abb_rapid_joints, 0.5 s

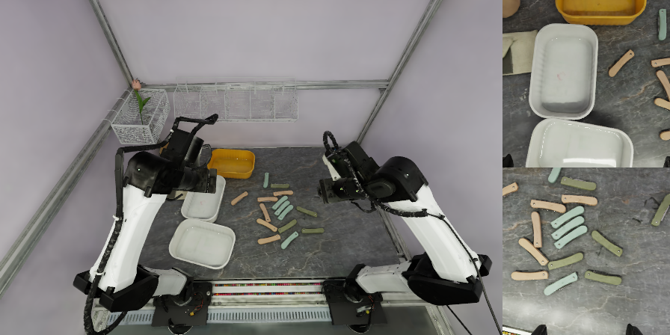R joints 40 77 107 -93 15 26, 220 -175 346, 49 10 -86, 18 -98 -1, 51. L joints -25 77 112 -92 -11 -16, 247 225 366, 54 -4 -84, -10 -99 -1, 94. Camera -124 70 875, 64 -1 -77, -2 -100 1
T_ROB_R: MoveAbsJ [39.8,77.1,106.9,-93.2,15.0,25.6], vmax, fine, tool0;
T_ROB_R: g_MoveTo 50.7;
T_ROB_L: MoveAbsJ [-25.4,77.1,111.5,-92.3,-11.3,-16.1], vmax, fine, tool0;
T_ROB_L: g_MoveTo 93.8;

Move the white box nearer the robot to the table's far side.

T_ROB_R: MoveAbsJ [72.3,87.5,97.1,-85.7,25.4,64.5], vmax, fine, tool0;
T_ROB_R: g_MoveTo 45.6;
T_ROB_L: MoveAbsJ [-25.4,77.1,111.3,-92.3,-11.3,-16.1], vmax, fine, tool0;
